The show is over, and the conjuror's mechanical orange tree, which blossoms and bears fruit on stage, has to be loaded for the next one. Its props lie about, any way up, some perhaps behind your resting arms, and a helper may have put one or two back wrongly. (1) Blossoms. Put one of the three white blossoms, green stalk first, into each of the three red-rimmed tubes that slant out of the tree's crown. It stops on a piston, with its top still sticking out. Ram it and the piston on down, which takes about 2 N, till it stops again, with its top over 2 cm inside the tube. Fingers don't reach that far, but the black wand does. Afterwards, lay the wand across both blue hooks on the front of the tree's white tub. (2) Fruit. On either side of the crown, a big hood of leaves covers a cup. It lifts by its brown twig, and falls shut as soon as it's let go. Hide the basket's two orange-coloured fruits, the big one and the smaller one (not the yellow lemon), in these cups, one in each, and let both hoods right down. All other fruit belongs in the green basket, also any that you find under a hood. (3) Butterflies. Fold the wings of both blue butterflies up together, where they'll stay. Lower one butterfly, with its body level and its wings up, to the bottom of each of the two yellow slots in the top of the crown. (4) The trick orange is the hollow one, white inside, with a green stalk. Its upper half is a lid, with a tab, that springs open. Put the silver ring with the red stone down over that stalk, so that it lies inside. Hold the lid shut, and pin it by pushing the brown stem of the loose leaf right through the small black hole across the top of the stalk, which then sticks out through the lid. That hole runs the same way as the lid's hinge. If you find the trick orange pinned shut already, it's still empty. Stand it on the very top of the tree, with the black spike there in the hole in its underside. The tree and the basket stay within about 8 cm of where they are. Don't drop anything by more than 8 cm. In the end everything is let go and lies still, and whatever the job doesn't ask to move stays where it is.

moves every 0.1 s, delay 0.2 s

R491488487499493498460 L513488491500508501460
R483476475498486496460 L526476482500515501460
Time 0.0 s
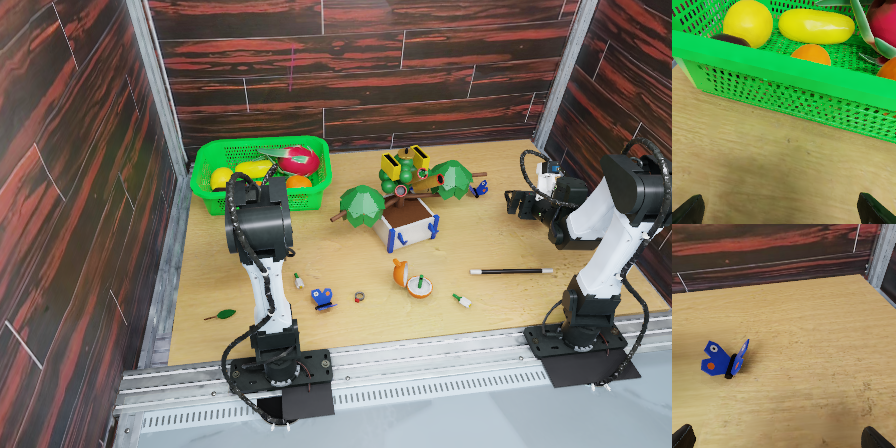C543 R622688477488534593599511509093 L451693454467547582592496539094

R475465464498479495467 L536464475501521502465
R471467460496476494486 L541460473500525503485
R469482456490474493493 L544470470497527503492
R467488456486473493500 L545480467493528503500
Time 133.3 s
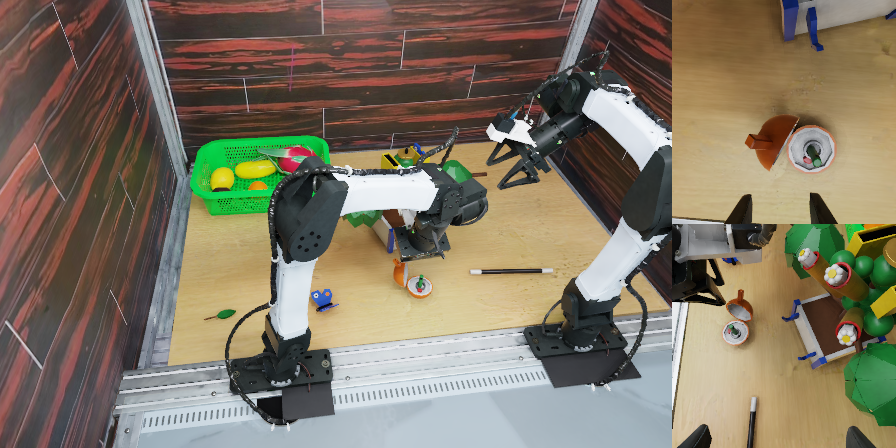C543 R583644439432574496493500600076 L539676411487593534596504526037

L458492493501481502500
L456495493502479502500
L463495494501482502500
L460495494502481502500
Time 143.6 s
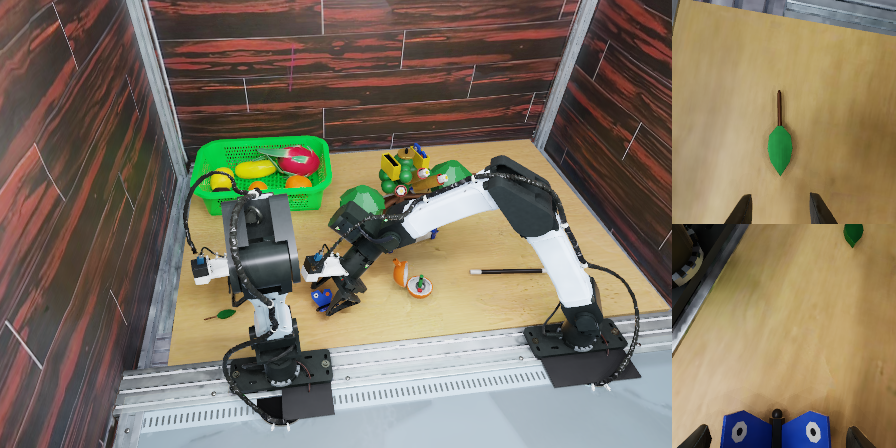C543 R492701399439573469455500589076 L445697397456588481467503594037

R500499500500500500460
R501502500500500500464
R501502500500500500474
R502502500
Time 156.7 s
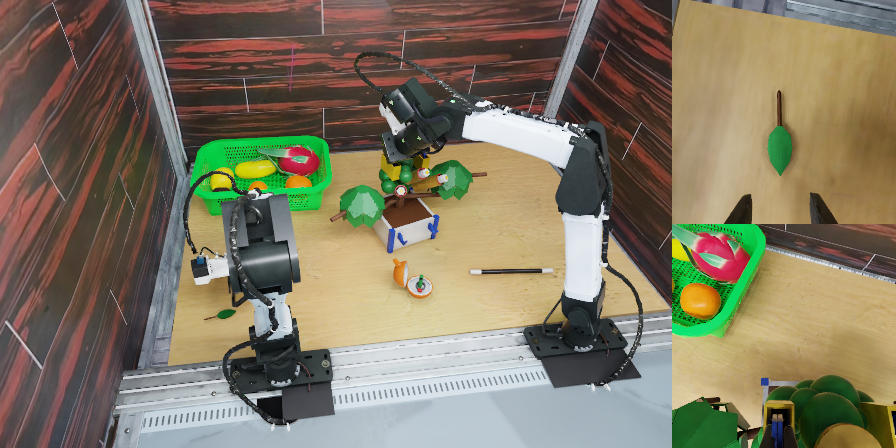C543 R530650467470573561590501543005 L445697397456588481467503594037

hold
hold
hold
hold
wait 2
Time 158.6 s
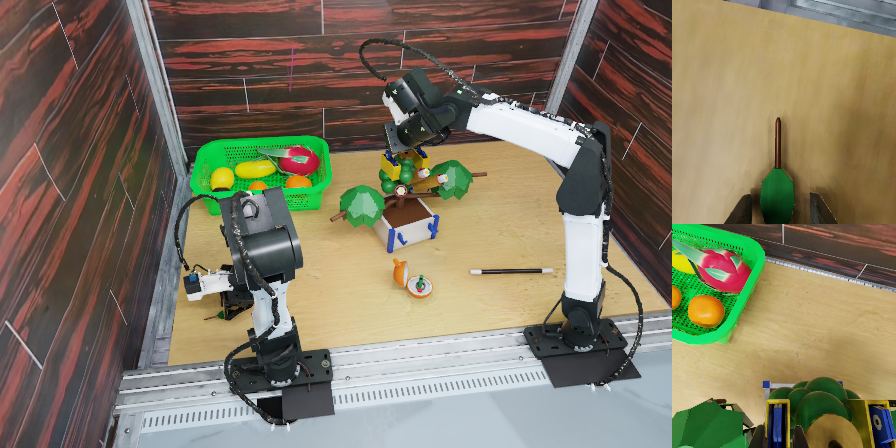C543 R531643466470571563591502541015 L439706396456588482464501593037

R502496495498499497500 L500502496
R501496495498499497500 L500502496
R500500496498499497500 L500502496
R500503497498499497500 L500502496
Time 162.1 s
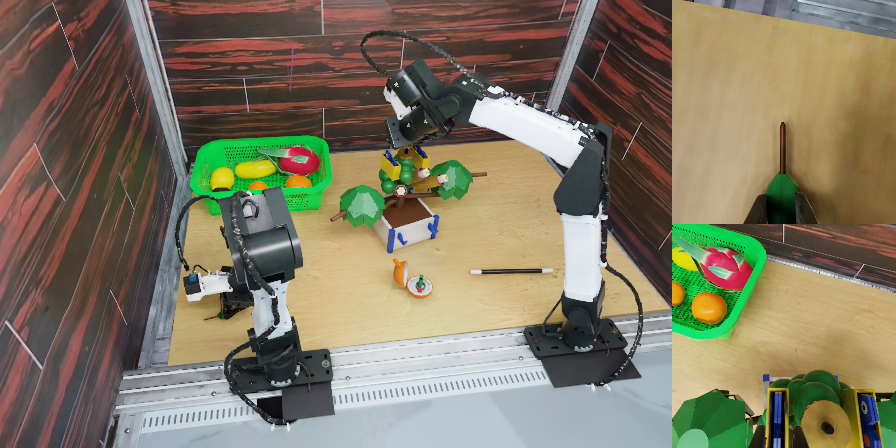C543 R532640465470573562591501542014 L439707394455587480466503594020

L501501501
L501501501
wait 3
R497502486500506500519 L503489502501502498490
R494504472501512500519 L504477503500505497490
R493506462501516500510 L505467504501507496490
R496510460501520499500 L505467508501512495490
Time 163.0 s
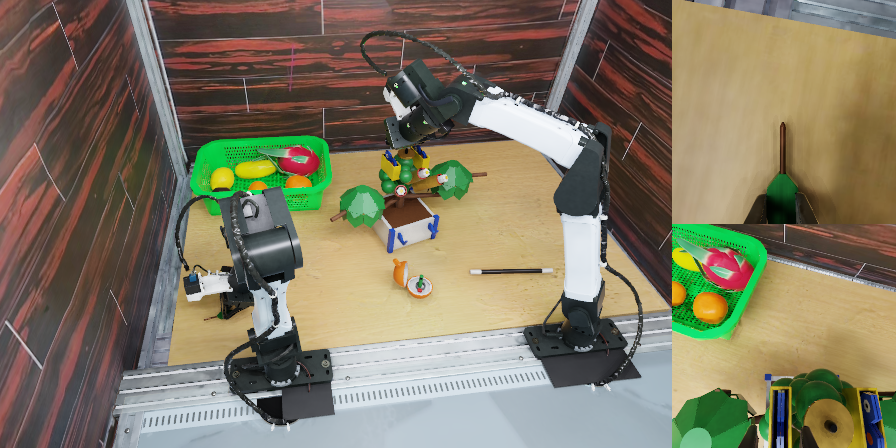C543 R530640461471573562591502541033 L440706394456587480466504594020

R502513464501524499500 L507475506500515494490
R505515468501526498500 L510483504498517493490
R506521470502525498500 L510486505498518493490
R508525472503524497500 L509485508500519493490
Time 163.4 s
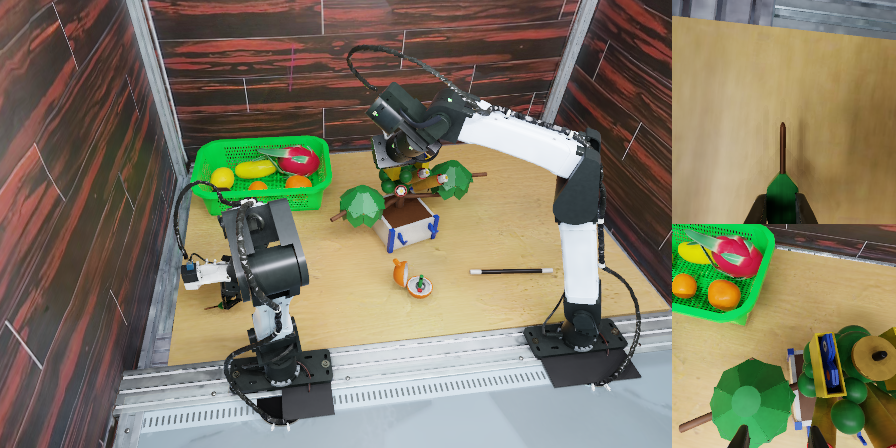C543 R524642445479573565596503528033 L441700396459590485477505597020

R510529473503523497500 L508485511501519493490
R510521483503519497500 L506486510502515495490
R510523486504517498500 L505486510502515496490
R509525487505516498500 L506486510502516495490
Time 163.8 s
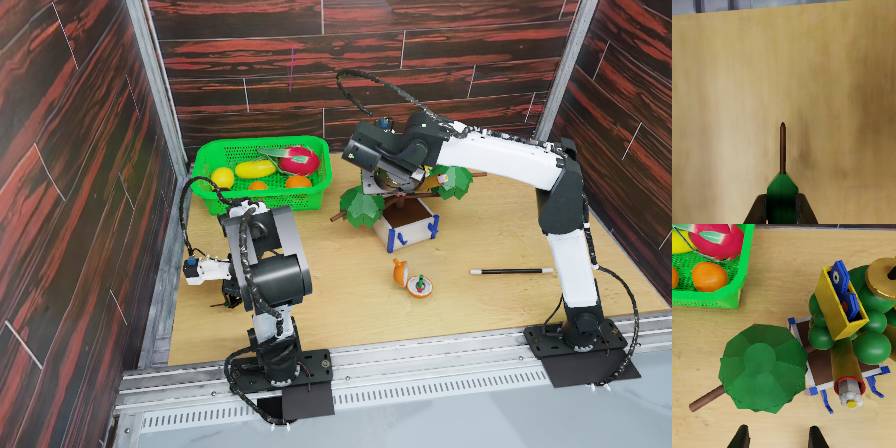C543 R522651434490574567599502512033 L444698396464593490493508599020

R508532483505516497500 L507485512502517495490
R508531487504513495500 L505486511503514496490
R509536487504513493500 L505486511503514496490
R510536487504513494500 L506485511503515495490
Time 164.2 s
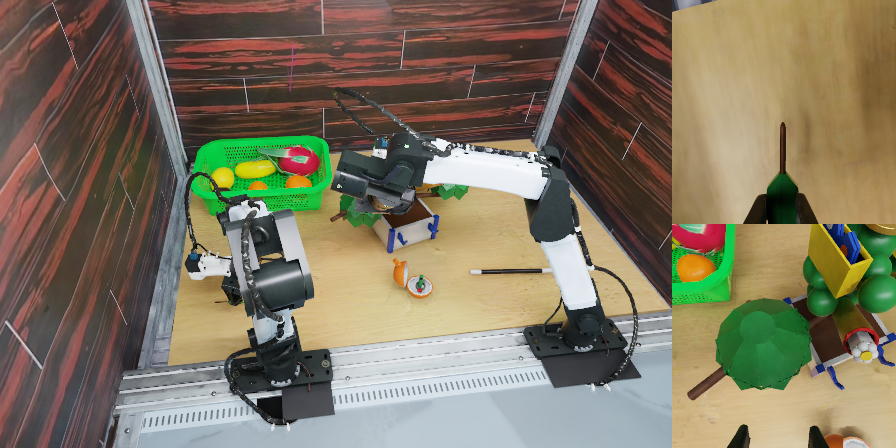C543 R520658428496573568600506500033 L446697397468594493507510599020

R509538483505514494500 L506484512503517495490
R510531487505511493500 L505485512504514496490
R511532487505511493500 L505485511504515496490
R511530488505511494500 L506485511504515496490
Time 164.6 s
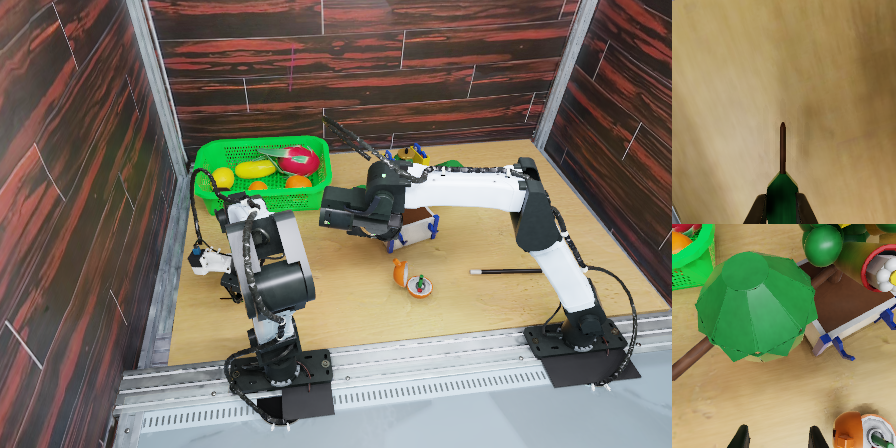C543 R518669422503574567599505490033 L448696398473596496520510597020

R510533485505512494500 L507484513504517495490
R509526488505510494500 L505485512504514496490
R513525498505508494500 L507484513504517495490
R518523509505506494500 L509483513504521493490
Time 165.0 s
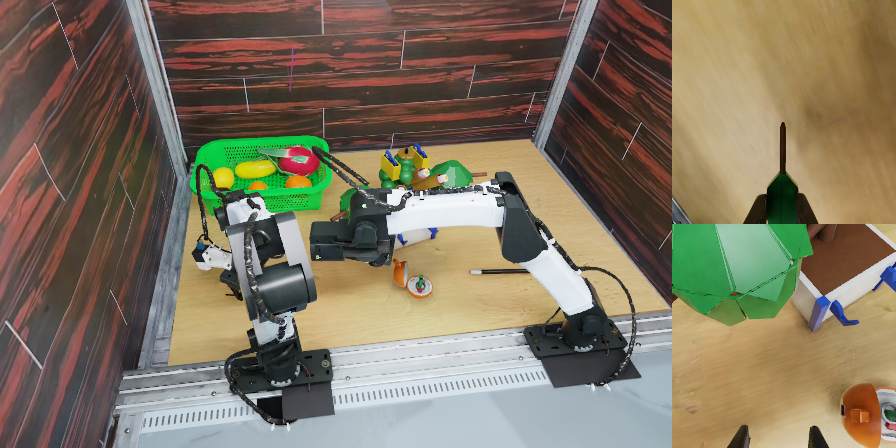C543 R517680416509573567598505481033 L450695399478598499533509594020

R521524518505505494500 L512482514503525491490
R521524523504503495500 L513482515503527490490
R515510522505502497500 L514483514503528490490
R511497517505501499500 L515484513503529490490
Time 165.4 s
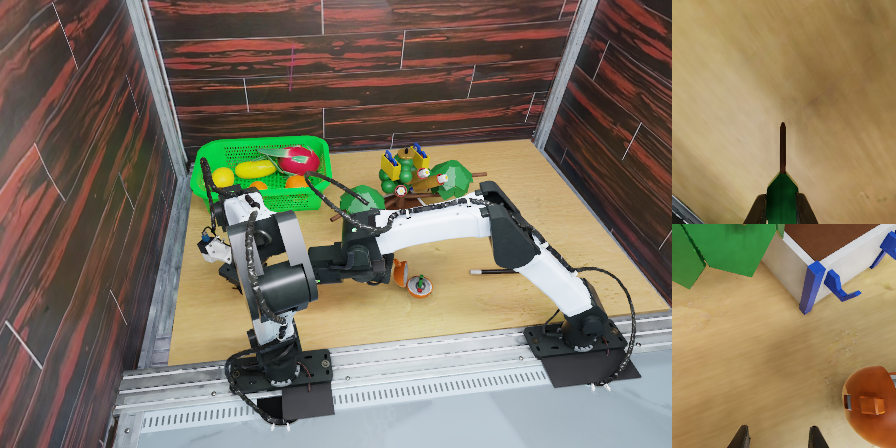C543 R521691417515573567597501477033 L453692402487599502551505586020

R506486511505500499500 L515483513504529490490
R508484508505499498500 L515483514505529490490
R510485507505499496500 L515482514506529491490
R511485507504500495500 L515482514507529491490
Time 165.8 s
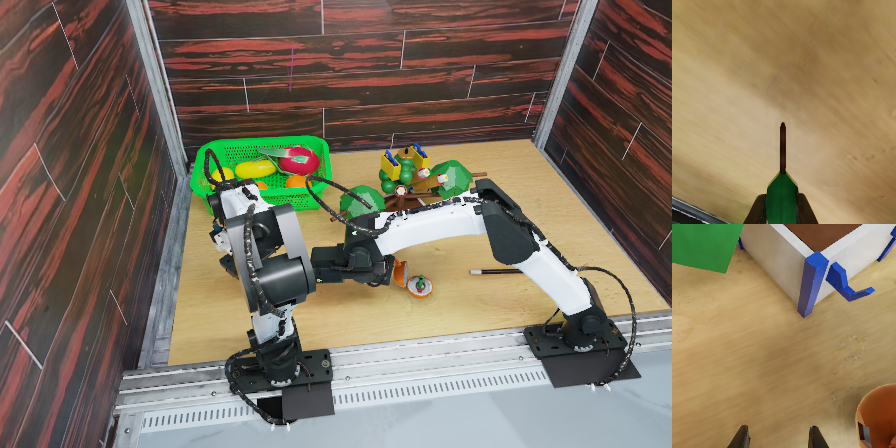C543 R521694420514573567597504475033 L457690404498600504572498570020

R512485507504500495500 L516482514508529491490
R512485507504500495500 L516482514508530491490
R512485507504500495500 L516482514509529491490
R512485507504500495500 L516481514510529491490
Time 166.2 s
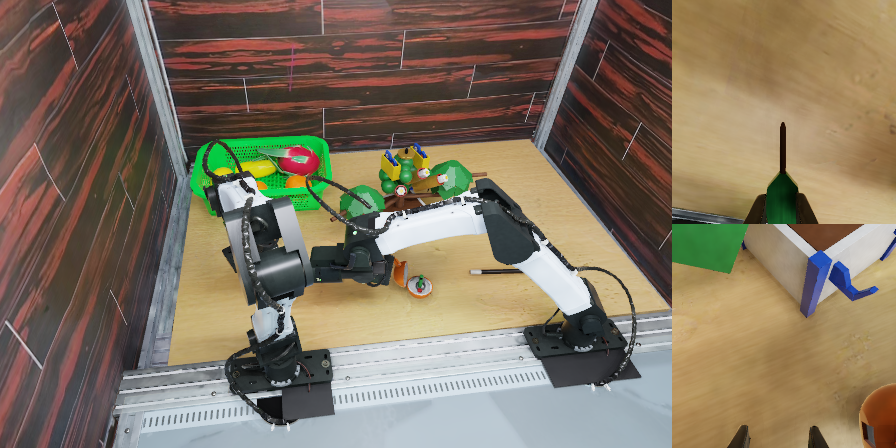C543 R520694420514573567597505475033 L460688407509599506587489549020

R512485507504500495500 L516480515512529492490
R512486506504499495500 L516480515514529492490
R510488504504499496500 L516480515515529492490
R508494503502499496500 L517480515515529492490
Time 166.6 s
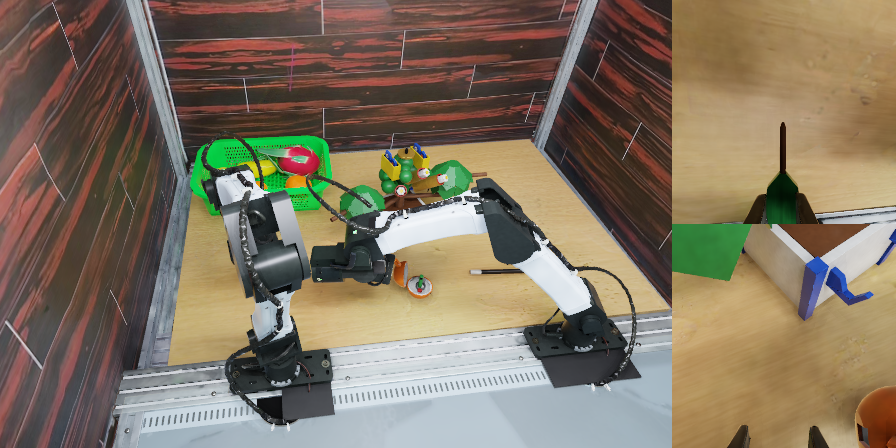C543 R521692421514572568597504476033 L464685409518598510595480524020

R507500502501500496500 L516480516516528492490
R507503501501500495500 L516479516518527492490
R506503501501500496500 L517479516519527491490
R505503501501500496500 L517478516520527491490
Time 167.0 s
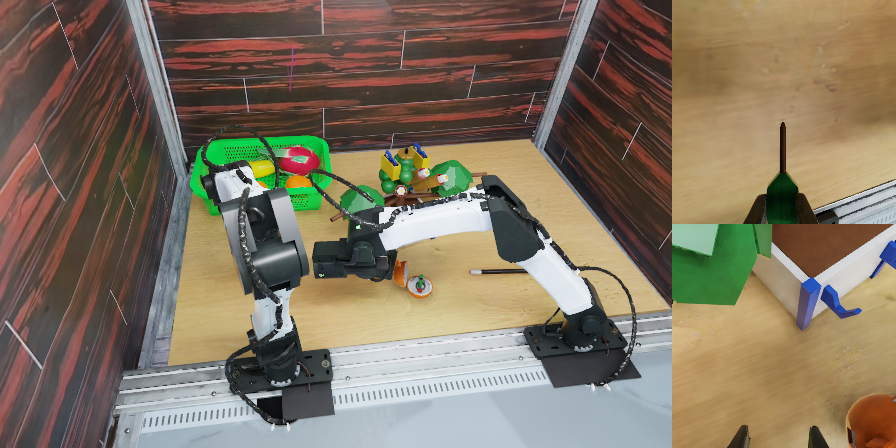C543 R522689421514571569597504476033 L467683412528595513596472497020

R505503501501500497500 L516478517521526491490
R505503501501500497500 L516478517522526492490
R505504501500500497500 L516477517523525492490
R505504501500500497500 L516477517523525491490
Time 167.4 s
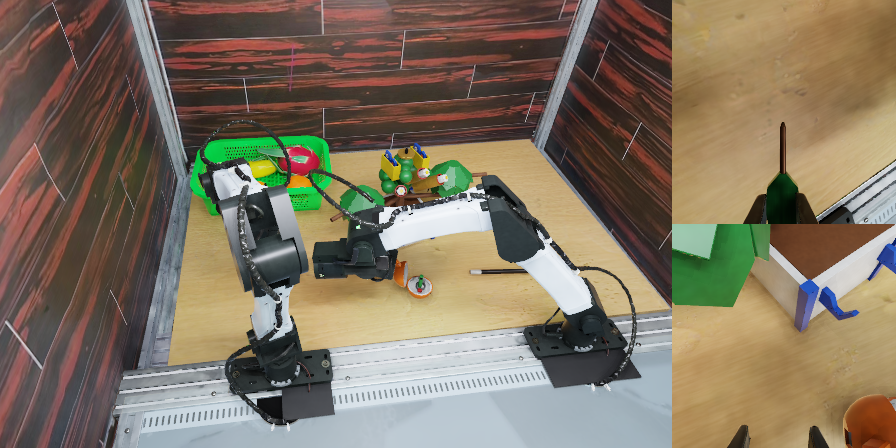C543 R522689421514571569597504476033 L471680414538591518590468471020

R505504501500500497500 L516476518524524491490
R504503501500500497500 L517476518524524491490
R504504501500500497500 L517475517525524491490
R504503501500500497500 L517474517525524490490
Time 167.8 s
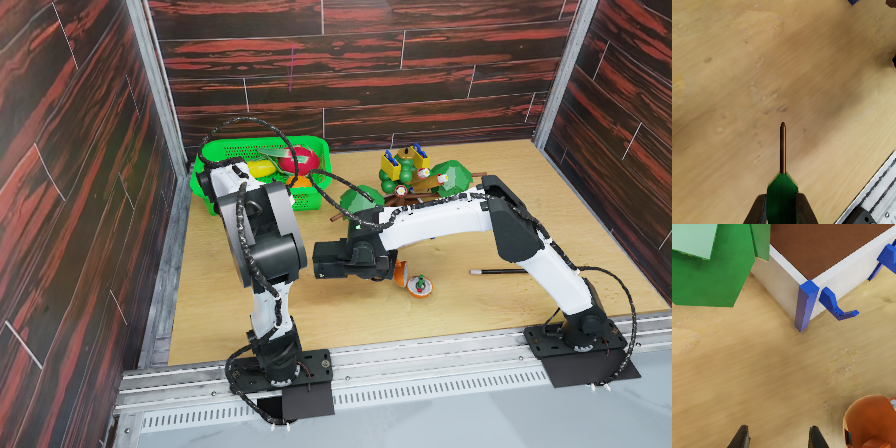C543 R522689421514571569597504476033 L474678417549584523579469447020

R504503501500500497500 L517474516525524490490
R504503501500500497500 L517474516525524490490
R504503501 L517473515525524490490
R504503501 L518473515525524490490
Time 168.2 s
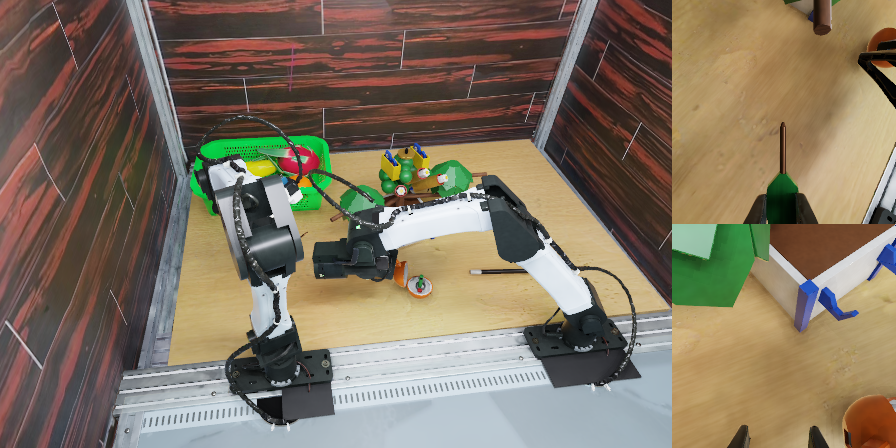C543 R522689421514571569597504476033 L477676420559577524563475426020

R504503501 L518473513524522490490
R503503501 L517474511522520490490
R502503501 L516475510520517490490
R502503501 L516476509518516491490
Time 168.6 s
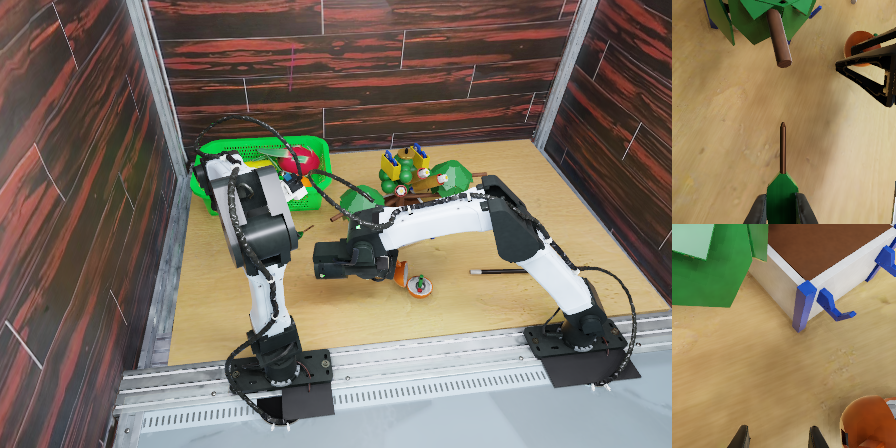C543 R523689421515570569597502476033 L479673423568569523545485412020

R502503501 L516476509517515491490
R501503501 L516476509517515491490
R501503501 L514477507515512492490
R501503501 L512479505511508493490
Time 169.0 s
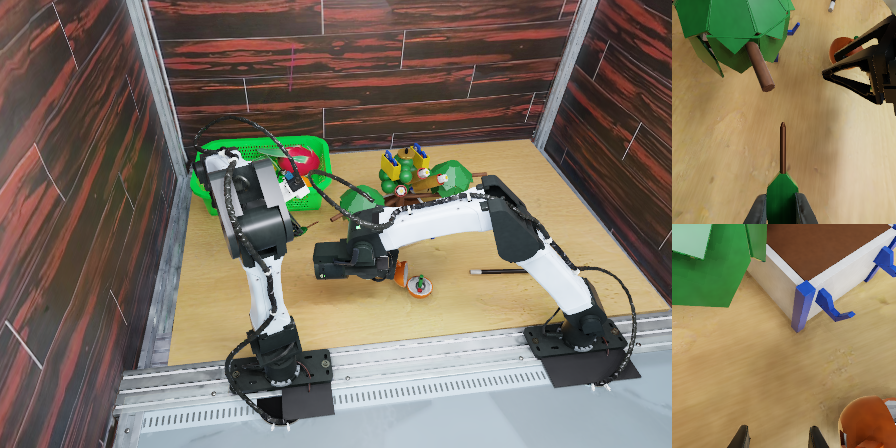C543 R523689421515570569597502476033 L481671425575563521531494405020

R501503501 L510480503508504494490
R501503501 L509482504506502494490
R501503501 L509483504506502494490
R501503501 L509483504505501494490
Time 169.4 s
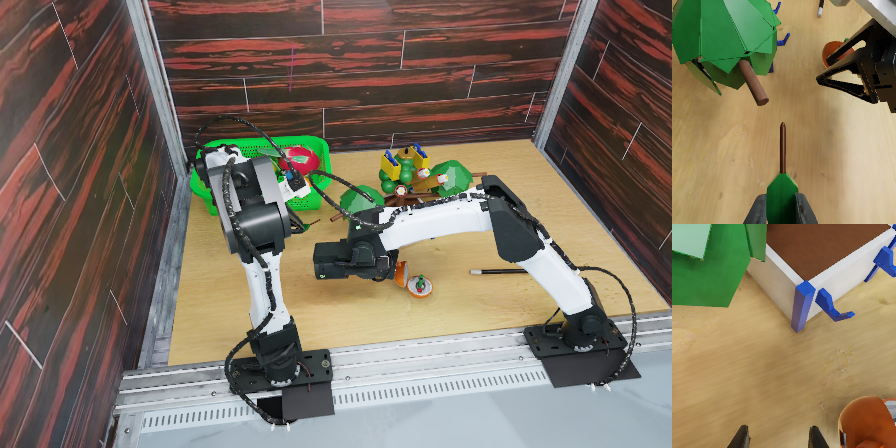C543 R523689421515570569597502476033 L482670426577561519525499403020

R501503501 L509483504505501494490
R501503501 L508483504504501494490
R501503501 L508483504504501495490
R501503500 L508483504504501495490
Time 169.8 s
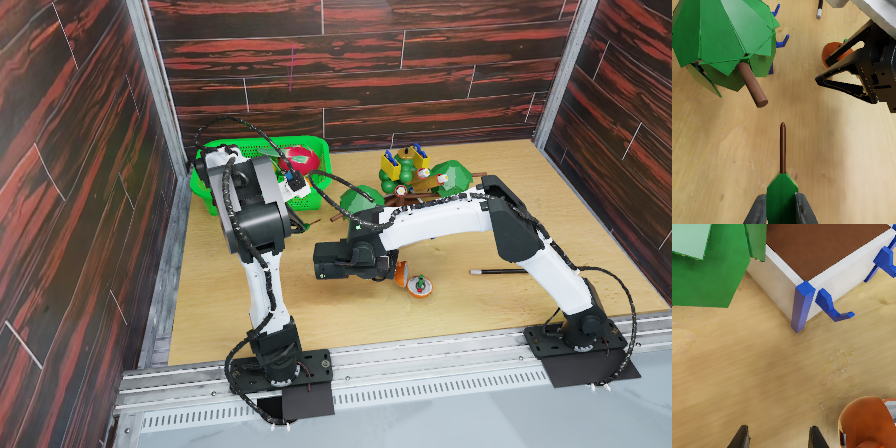C543 R523689421515570569597502476033 L482670426577561519525500403020

R501503500 L508483504504500495490
R500503500 L508484503504500495490
R500502500 L508484503504500495490
L508484503504500495490
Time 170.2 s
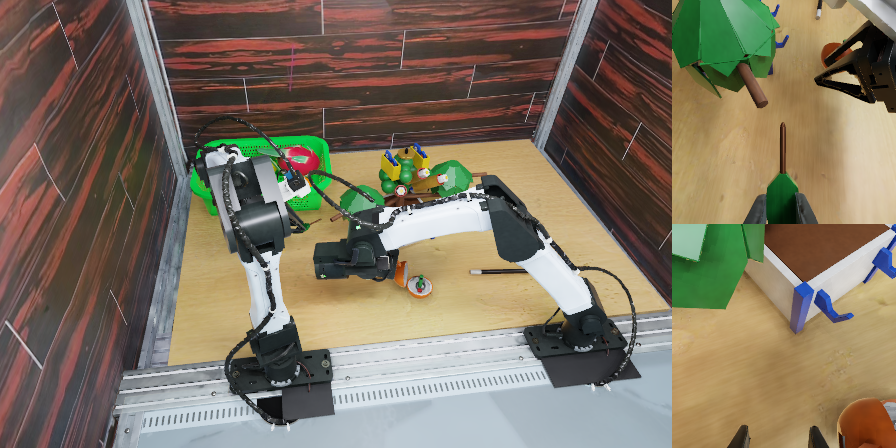C543 R523689421516570569597502476033 L482670426577561519525500403020

R500502500 L508484503504500495490
R500502500 L508484503504500495490
L507485503504500495490
L505488502504500497490
L503491501503500498490
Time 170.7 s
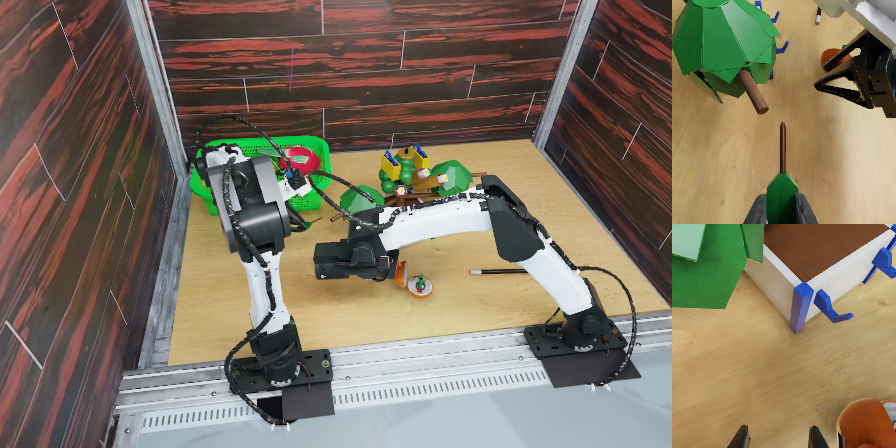C543 R523690421516570569597502476033 L483668426579558520525500403020

L502493500
L502494500
L501494500
L501495500
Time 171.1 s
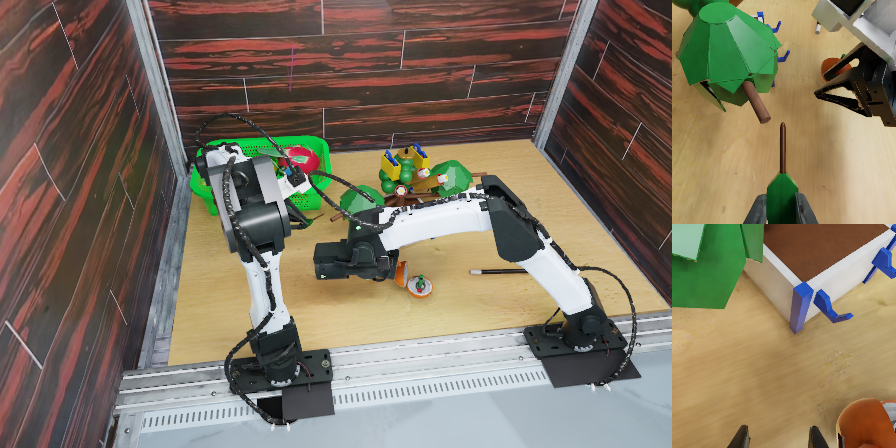C543 R523690421516570569597501476033 L483667426580557521525500403020

L501495500
L501495501
L501495501
L501495500
L501495501
L501495501
L501495500
L501495501
R506502498 L501495501
R512503496 L501495501
R516500495 L501495501
R514489494501500505500 L500495501
R511478494501500508500 L500495500
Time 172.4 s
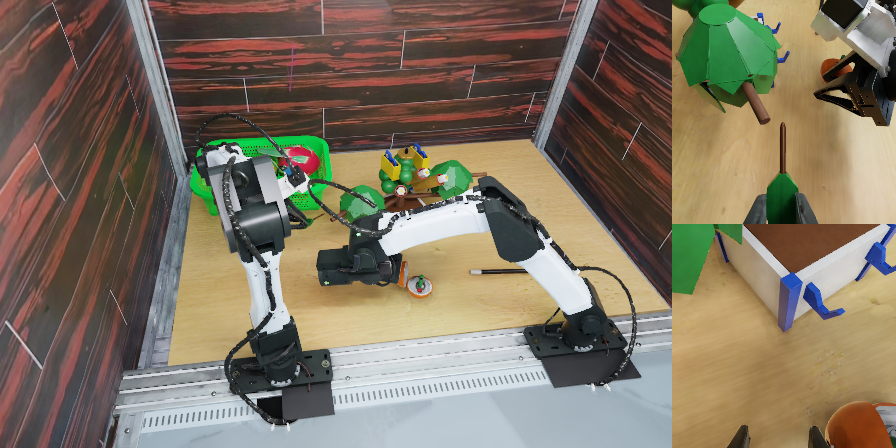C543 R528695421521569569597494476033 L484667427580556521525500403020

R511474494501501509500 L500496500
R511477493501501508500 L500498499
R513482492501501507500
R514486491501500506500
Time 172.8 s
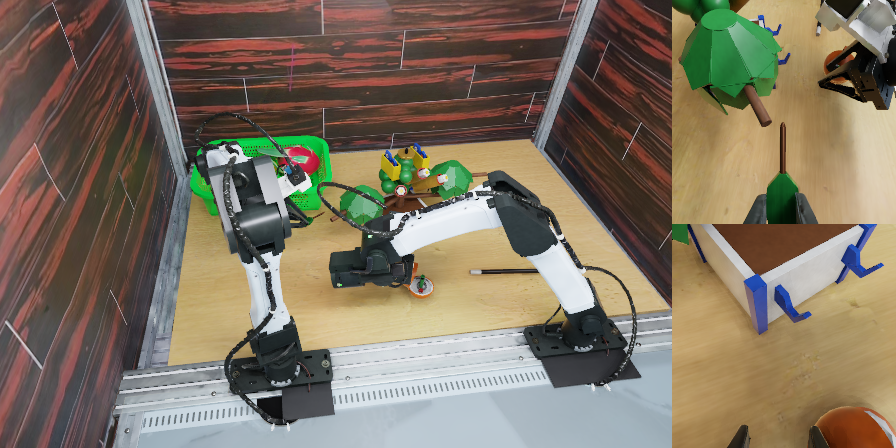C543 R534692421520569569597496476033 L484667427580556521525501403020

R514487490500500506500
R514489490500500507500
R513491490500500507500
R512495489500501507500
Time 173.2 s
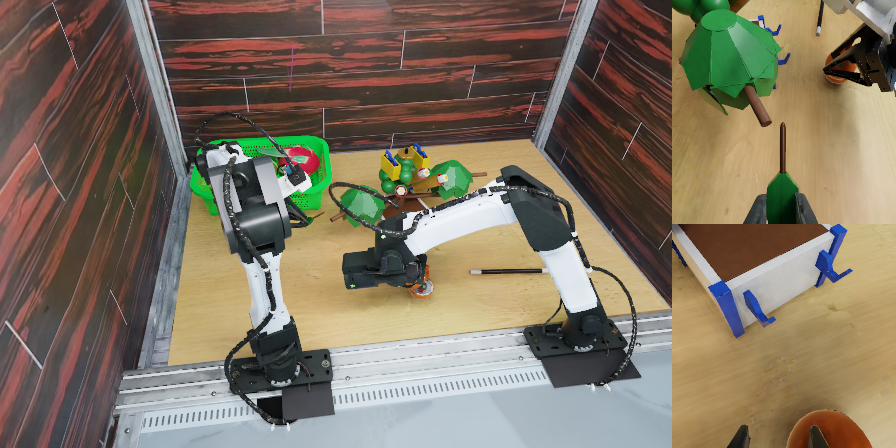C543 R541692419521569570597495476033 L484666427580556521525502403020

R510498489500501507500
R508500489500501508500
R505501489500500508500
R500497490500500508500
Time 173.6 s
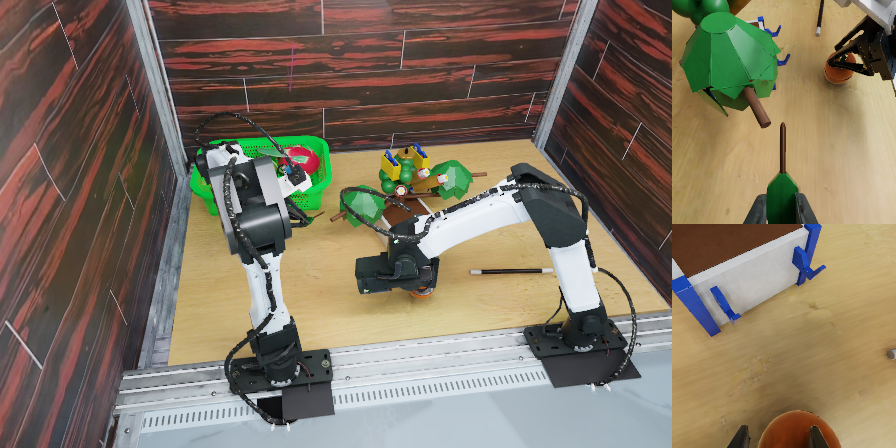C543 R547693418522568570597494476033 L484666427580556521524502403020

R497497490499501508500
R496498490499501508500
R497499490499501508500
R496500489499501508500
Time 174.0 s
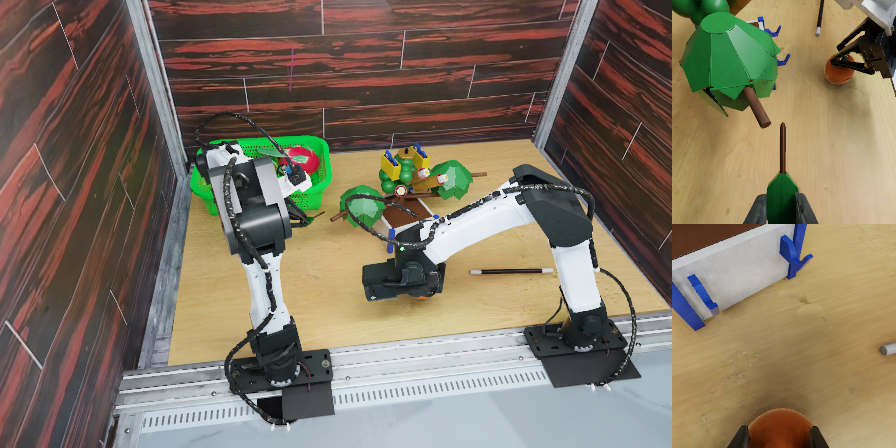C543 R549695417521568570597494476033 L484666427580556521524502403020

R495500489499501508500
R496501488499501508500
R496501489498500507500
R496499490497500506500
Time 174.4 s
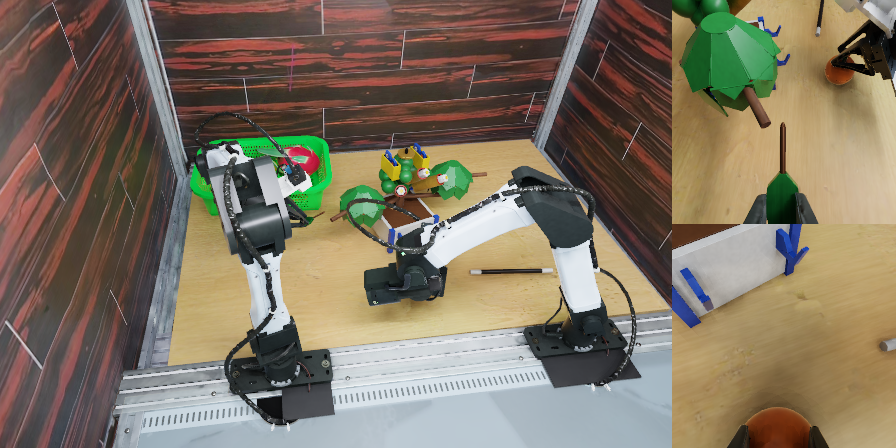C543 R549696416520567571597496476033 L484666427580556521524502403020

R496499490496501506500
R496499490496501506500
R496499490496501506500
R496499490496501506500
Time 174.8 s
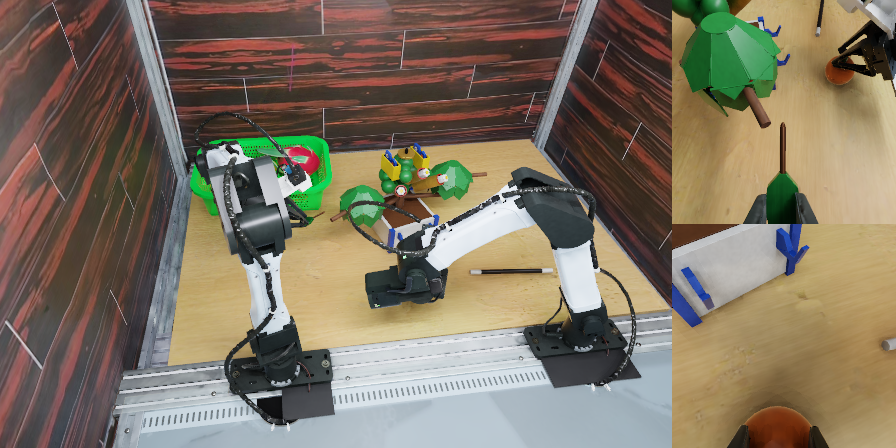C543 R549696415519567572597497476033 L484666427580556521524502403020

R496499490496501506500
R496499490496501506500
R496499491496501505500
R497499494497501504500
R498499497
R499499499
hold
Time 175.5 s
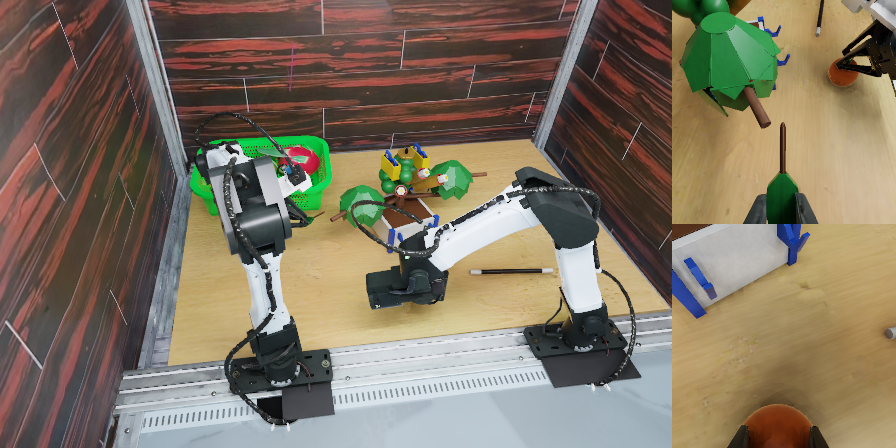C543 R549696413517569570597500476033 L484666427580556521524502403020

R499499499
hold
hold
hold
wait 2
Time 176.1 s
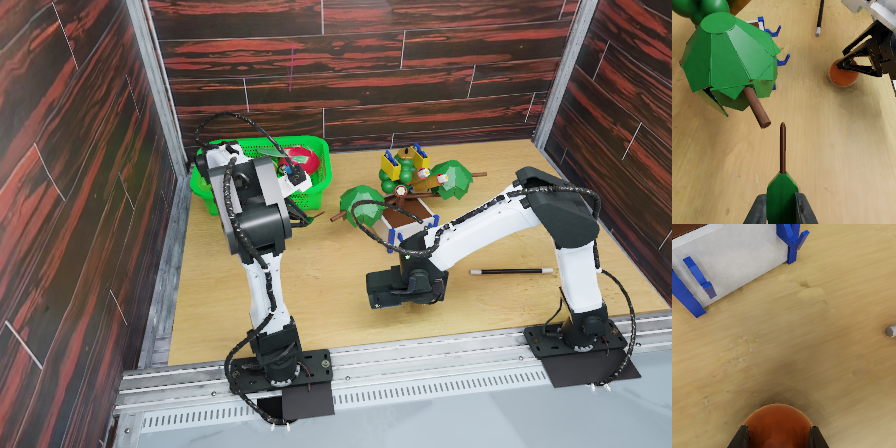C543 R549696413517570570597501476033 L484666427580556521524502403020

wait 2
R500494500
R500489500
R500485500
R500482501
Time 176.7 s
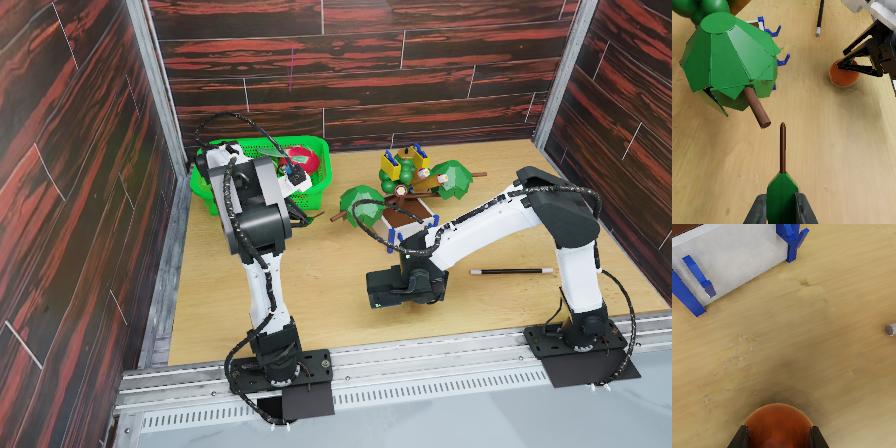C543 R548696413517570569597501475033 L484666427580556521524502403020

R500481500
R502481500
R503477497501500497500
R503473494501500497500
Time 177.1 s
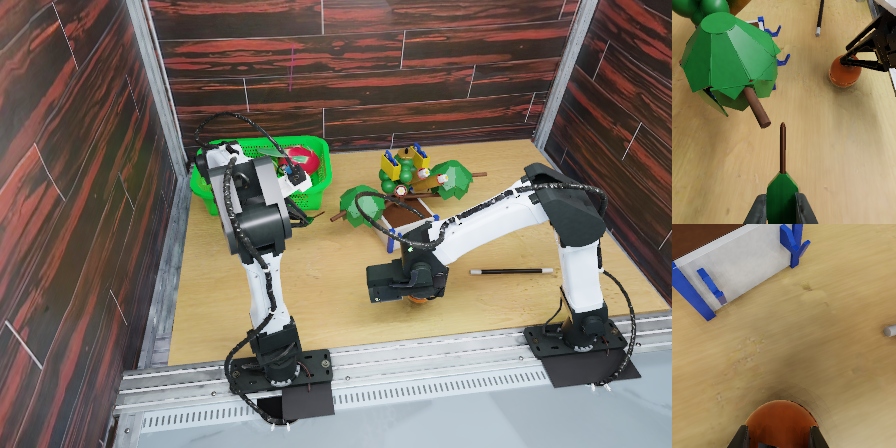C543 R547692413515571569597504475033 L484666427580556521524502403020

R502470491501500497500
R503469489501500496500
R505469488501500495500
R506469489501501495500
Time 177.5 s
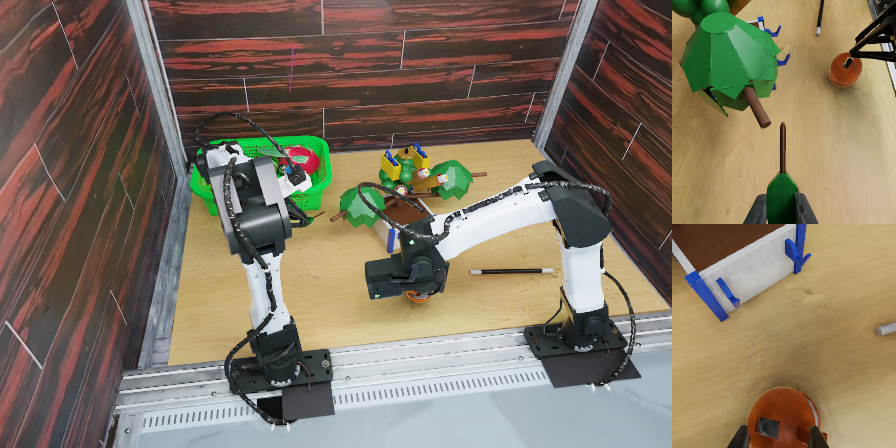C543 R545685409513571569597505476033 L484666427580556521524502403020

R509478488503495495500
R511487488504489495500
R514497488505482495500
R511502490507478496500
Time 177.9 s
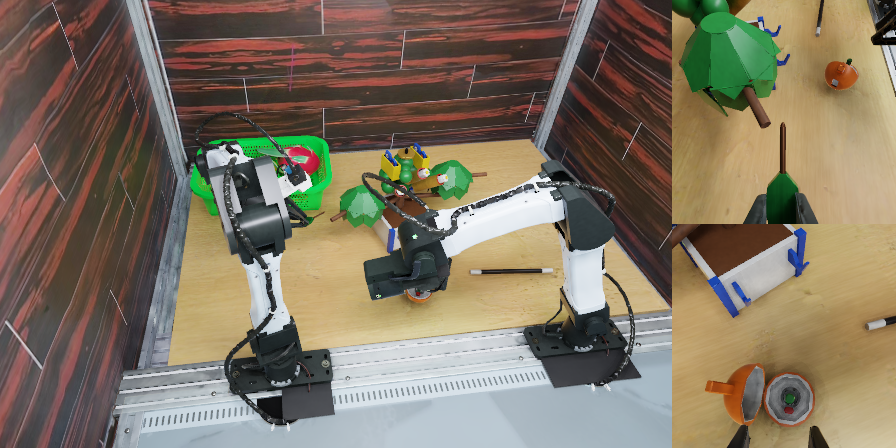C543 R546678404511572569598505480033 L484666426580556521524502403020

R505504492508475498500
R499505492509473500500
R496505491510472501500
R494504491510472502500
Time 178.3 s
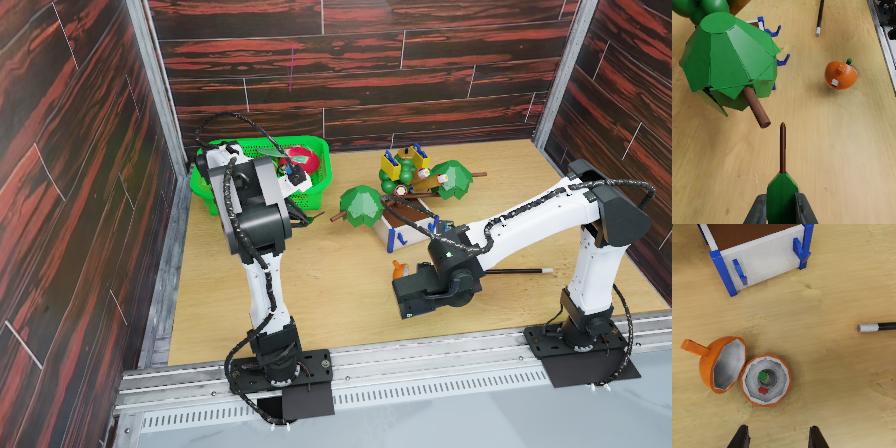C543 R552681398497570571600502502033 L484666426580556521524502403020

R491500496509480502500
R491499497509482502500
R491499497509484502500
R496501496509484501500
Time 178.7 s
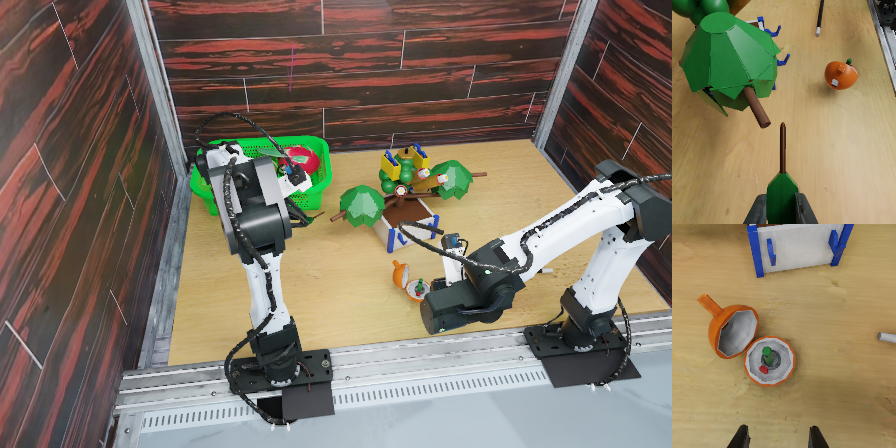C543 R553684394480568570597504525033 L484666426580556521524502403020

R494497498508488501500
R494496499508489502500
R495497500508490502500
R498499499509489501500
